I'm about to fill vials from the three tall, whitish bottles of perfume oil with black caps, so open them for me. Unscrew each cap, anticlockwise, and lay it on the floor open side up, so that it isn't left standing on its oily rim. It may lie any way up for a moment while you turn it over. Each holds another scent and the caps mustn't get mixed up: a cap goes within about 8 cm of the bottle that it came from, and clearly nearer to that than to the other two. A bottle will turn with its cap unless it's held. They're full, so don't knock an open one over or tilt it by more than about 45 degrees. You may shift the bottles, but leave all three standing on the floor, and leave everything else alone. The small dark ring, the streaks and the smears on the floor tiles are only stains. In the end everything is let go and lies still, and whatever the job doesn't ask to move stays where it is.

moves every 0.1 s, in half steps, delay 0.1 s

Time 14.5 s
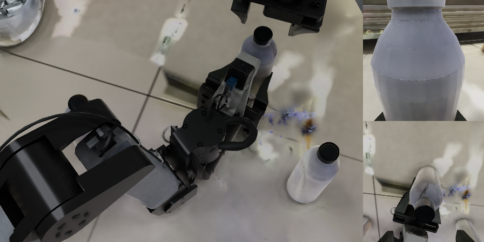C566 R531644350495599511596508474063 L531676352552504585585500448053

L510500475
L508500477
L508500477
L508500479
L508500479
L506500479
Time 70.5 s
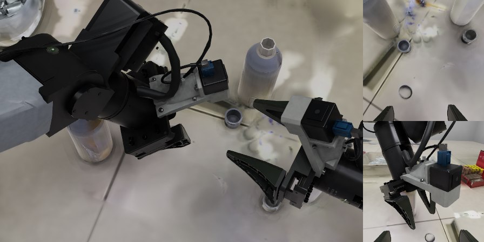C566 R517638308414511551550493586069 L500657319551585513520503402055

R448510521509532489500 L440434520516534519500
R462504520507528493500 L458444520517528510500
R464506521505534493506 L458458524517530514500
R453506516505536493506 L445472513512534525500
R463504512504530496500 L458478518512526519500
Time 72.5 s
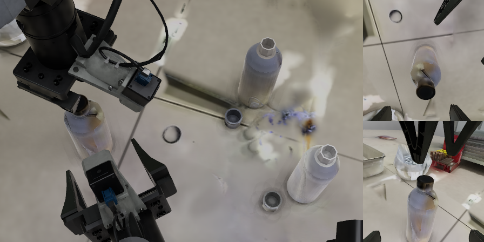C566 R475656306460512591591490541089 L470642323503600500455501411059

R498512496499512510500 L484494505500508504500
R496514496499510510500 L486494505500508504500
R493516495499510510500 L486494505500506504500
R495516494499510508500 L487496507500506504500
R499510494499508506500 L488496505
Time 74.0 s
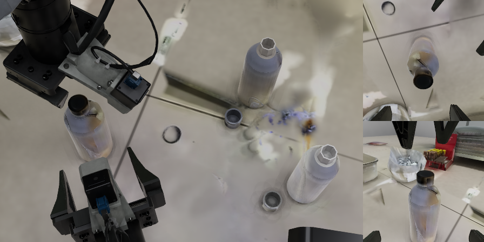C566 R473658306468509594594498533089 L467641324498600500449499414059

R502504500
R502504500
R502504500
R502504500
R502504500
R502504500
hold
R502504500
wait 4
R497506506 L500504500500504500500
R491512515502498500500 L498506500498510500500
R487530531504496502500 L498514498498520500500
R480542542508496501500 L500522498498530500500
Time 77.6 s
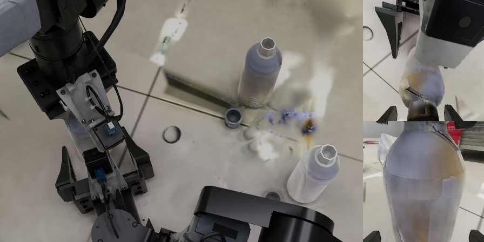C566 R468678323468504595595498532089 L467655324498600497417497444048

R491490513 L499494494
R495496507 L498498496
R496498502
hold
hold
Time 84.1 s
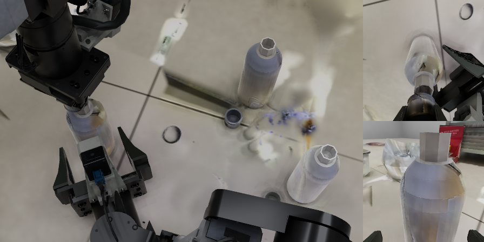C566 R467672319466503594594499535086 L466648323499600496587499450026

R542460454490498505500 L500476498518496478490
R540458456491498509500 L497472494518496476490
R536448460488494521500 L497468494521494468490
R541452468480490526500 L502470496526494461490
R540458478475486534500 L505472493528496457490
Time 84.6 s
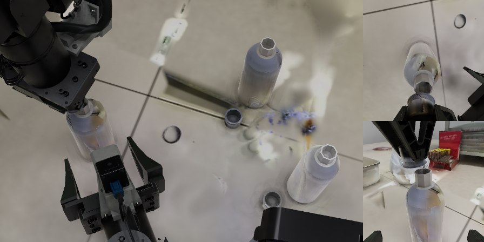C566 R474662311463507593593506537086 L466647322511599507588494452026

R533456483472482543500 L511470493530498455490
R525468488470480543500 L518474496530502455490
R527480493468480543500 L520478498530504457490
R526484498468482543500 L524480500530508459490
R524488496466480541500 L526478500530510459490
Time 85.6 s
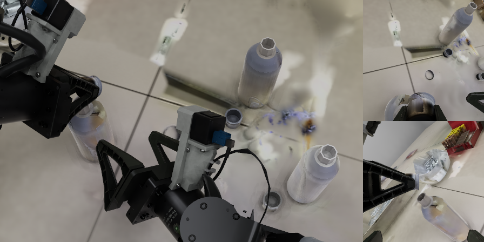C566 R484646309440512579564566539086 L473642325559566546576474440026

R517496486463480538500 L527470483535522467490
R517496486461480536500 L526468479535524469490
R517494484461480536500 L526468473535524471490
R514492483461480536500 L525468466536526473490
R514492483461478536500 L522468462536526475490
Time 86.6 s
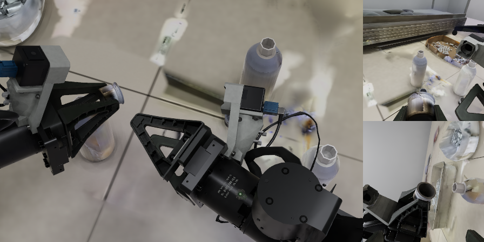C566 R490634306421504561514598512083 L481635317587516547549486414026

R509506489483490510500 L507478469519514492490
R509508489485490507500 L505480471517514492490
R509514493488492505500 L506482477517512492490
R509516493488492503500 L506484477516512495490
R509514493488494503500 L504488476514512495490
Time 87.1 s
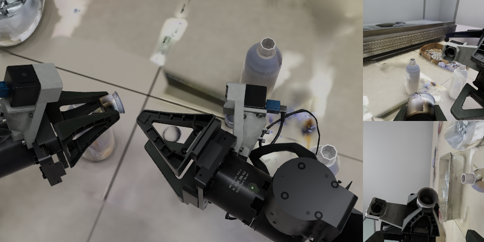C566 R491632305417501556504600503083 L482633313590507543543493410026

R507512493490494503500 L504488480512510495490
R508516495494496499500 L503488486510508497490
R506522497496498496500 L503488490508504499490
R506522499 L503488492508504499490
R508524499497500494500 L501488494508502499490
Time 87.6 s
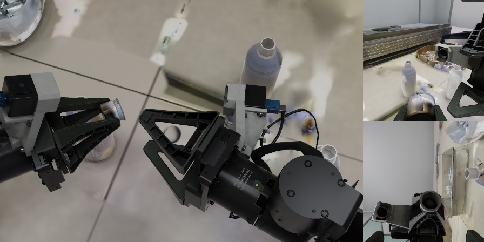C566 R491630304416500554500600500083 L482632311592504540540495408026

R508522499497500494500 L501488494506502497490
R506516499 L501490494506502497490
R502508500 L502494496
R502506500 L502498496
R502504500
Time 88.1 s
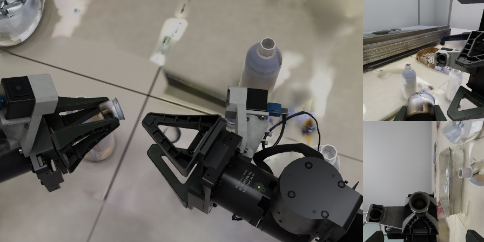C566 R492632304415502553501600499083 L482631311592502539540497408026

hold
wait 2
R494498505
R491496507
R477490516
R466486525
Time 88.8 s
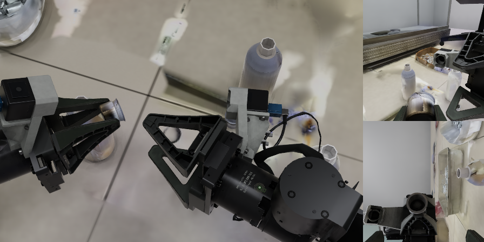C566 R492633304416503553502600498083 L482631310592502539539497408026

R457480530502500502495
R456474528502500504495
R462476526
R470478521
R472480519502500504491
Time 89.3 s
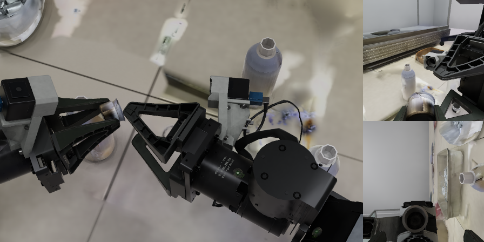C566 R486633308416504554503600497078 L482631310592502539539497408026

R471480517502500504491
R471480517
R471482517
R473484517504500504495
R475484514504500504495
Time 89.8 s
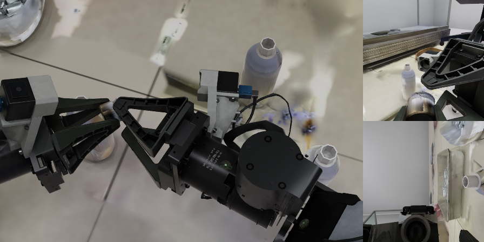C566 R483633310416505554504600497068 L482631310592502539539497408026

R479480512
R483478510
R485478507
R485480507
R485480507
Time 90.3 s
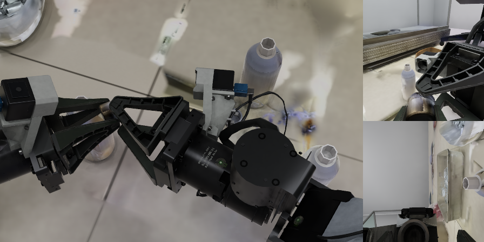C566 R482633311416505554504600497065 L482631310592502539539497408026

R488484505
R492492503
R496496500
hold
hold
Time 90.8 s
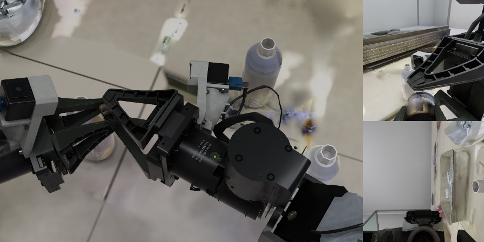C566 R481631312416502554502600499065 L482631310592502539539497408026

R500500500500500500460
R500500500500500500460
R500500500498500500460
R500502500498500500474
R500502500498500500476
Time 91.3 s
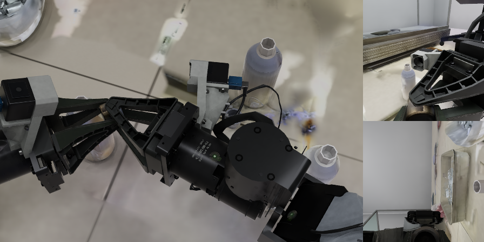C566 R481631312416502554502600499026 L482631310592502539539497408026

R500502500498500500476
R500502500498500500476
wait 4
L500498500500500500521
L500498500500500500521
L500498500500500500517
hold
R504498502 L490500497
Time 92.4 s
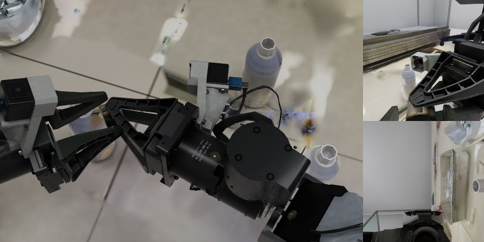C566 R481631312416503554502600498026 L482631310592502539539498408046

R506500503502500498490 L479500494
R508508503505498493490 L462502483498504502500
R513516507511498487490 L448508477496504502500
R509530505518496478490 L447504469496510502507
R502546502525494469490 L452502464496516500507
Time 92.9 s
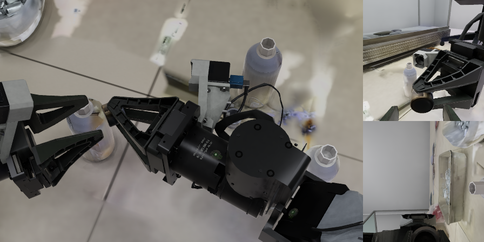C566 R481632313416504554505600500026 L476630308592502540540497408047

R496558496530492461490 L454498464496516500507
R494570497532490455490 L454496464496516500500
R494566497536490454490 L455494466498510500505
R492560497538488456490 L457492470500504500500
R491554495538486458490 L466492477502500500500
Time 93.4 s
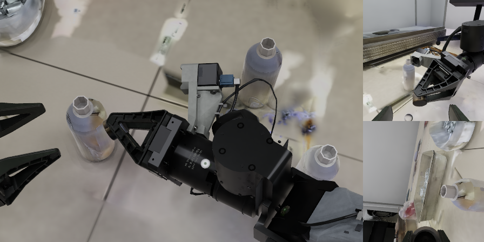C566 R480643313416517551528595515026 L465627303593502537537496407058

R491550495538484458490 L475496486502498500500
R491546495540484458490 L485504493
R491544495540484460490 L492510499
R493544495540482460490 L494512501494500501500
R495544494540482458490 L494512503494498501500
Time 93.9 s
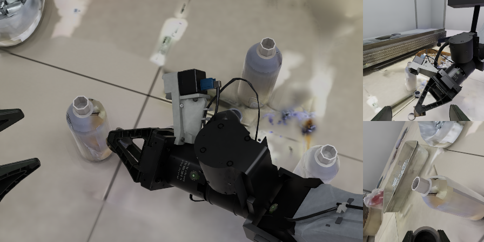C566 R480654313418530549550579536026 L461625300593500537537501407058

R495544492538480458490 L494508503
R495540492538480460490 L494506505
R497540494538478460490 L496506504
R500540496538478460490 L498506502
R502540498538478458490 L498506502
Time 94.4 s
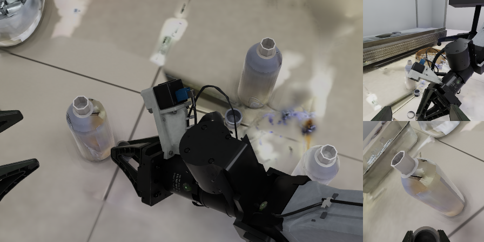C566 R480664312421542546562555556026 L461625300593501538538499407058

R502540498538478458490 L500504502
R504538500538478460490
R504538502538478460490
R504544504536478460490
R505546506536478460490
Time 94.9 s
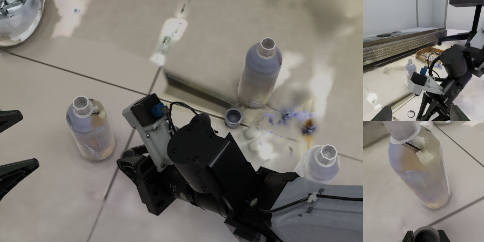C566 R481673312427552545564526573026 L461626300592501538538499408058

R501550508531480465490
R497548508523484472490
R495542507518488480490
R492534505513492487490
R492524505509494493490
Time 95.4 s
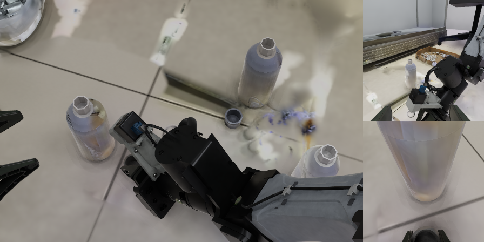C566 R481682314433559545559505581026 L461626301592501538538499408058

R490518503508496495490
R492516501506496497490
R492516501506496497490
R492518501
R492518501
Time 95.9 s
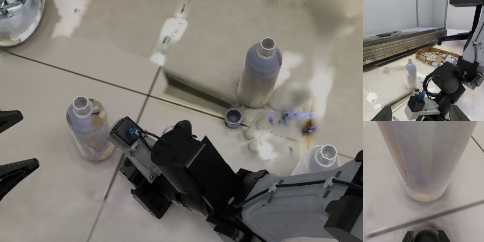C566 R480686315434560545557501582026 L461626301592501538538499408058

R494514499
R500514496
R501514494
R501514494
R503514494
R503514494
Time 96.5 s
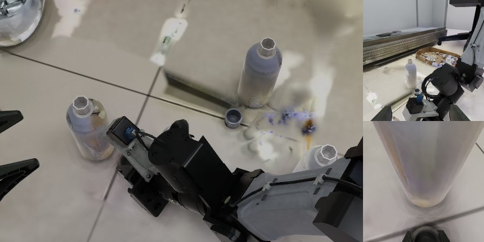C566 R479687316433558546557501582026 L461626301592501538538499408059

R503514494
R505514493
R505512493
R505512493
R505512493
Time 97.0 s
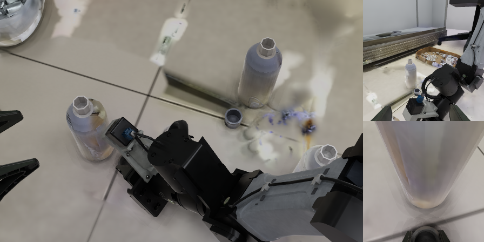C566 R478687316433558547557499582026 L461626301592501538538499408059

R505512493
R505512493
R505512493
R505510493
R505510493
R506510495498500498522
R506510495498500498522
R506508495498500498517
R504500498
R507494493
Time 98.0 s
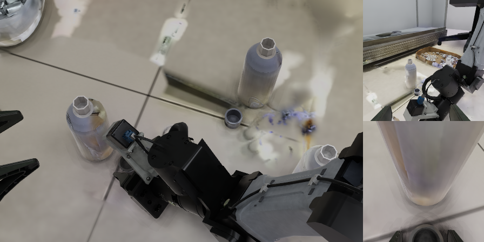C566 R479688316434558547557499582046 L461626301592501538538499408059

R511488491
R523468484
R532448477
R538418472
R536392475505500508500
R528370481509500515506
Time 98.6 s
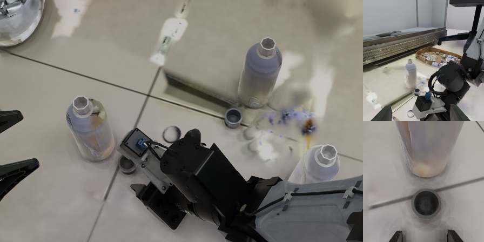C566 R487687310439566543557499582046 L461626301592501538538499408059

R521354488514500521506
R515376491514500519500
R510402495512500517500
R500428502509500515500
R497442506509500513500
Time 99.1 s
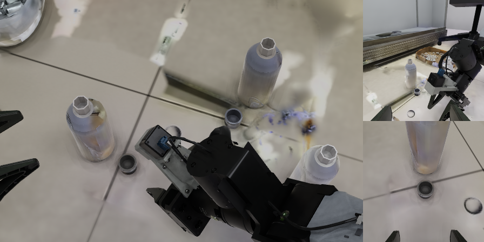C566 R493673305438565544557499582051 L461626301592501538538499408059

R493446507509500515500
R493444509509500515500
R491442509509500515500
R487440511509500515500
R489448509509500513500
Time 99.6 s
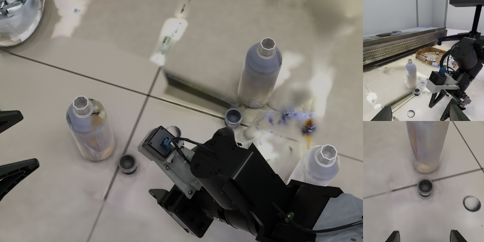C566 R494672305437564544557499582051 L461626301592501538538499408059

R491464509507500509500
R493476507505500508500
R495484507
R494490505
R496492504
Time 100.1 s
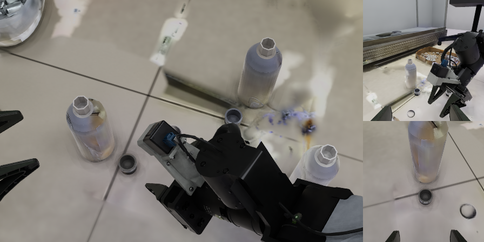C566 R493668305434560546556499583051 L461626301592501538538499408059

R496492504
R496492502
R496492502
R496494502
R498496502
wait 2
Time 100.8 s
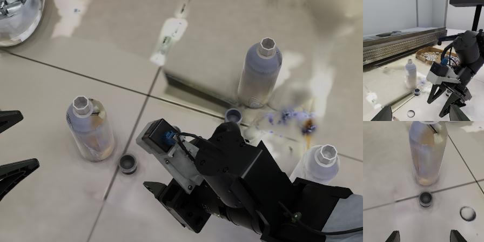C566 R492667306433559546556499583051 L461626301592501538538499408059

hold
hold
hold
hold
hold
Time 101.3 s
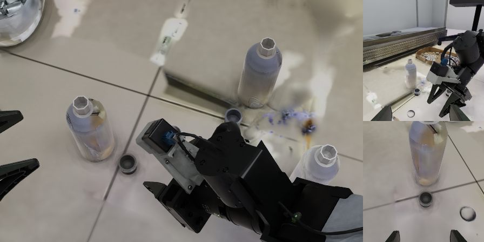C566 R492667306433559546556499583051 L461626301592501538538499408059

hold
hold
hold
hold
hold
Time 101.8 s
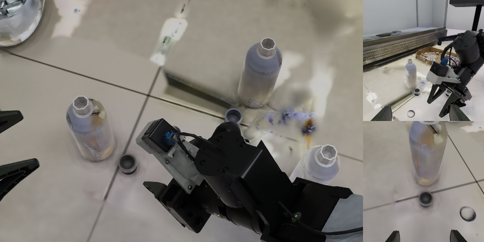C566 R492667306433559546556499583051 L461626301592501538538499408059

done
